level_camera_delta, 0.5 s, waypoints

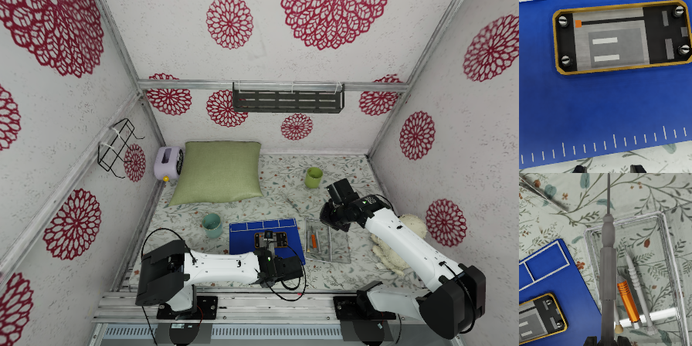R 258 710 389, -13 92 36, 89 27 -37, 13. L 38 790 266, 4 86 50, 100 -1 -6, 28. Camera 868, 1 75 66, 100 -2 0

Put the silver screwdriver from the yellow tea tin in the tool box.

R499549447515484474487 L500500500500500500501
